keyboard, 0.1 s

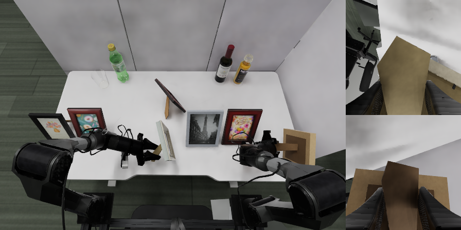R 418 746 218, 76 59 27, -4 -37 93, 34. L -73 748 196, 85 53 -7, -16 37 92, 43. Camera 848, -1 90 44, 100 1 0

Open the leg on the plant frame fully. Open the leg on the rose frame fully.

R> a2 f4 s1 k3 q3 l1 x34 L> f1 k2 q1 x43
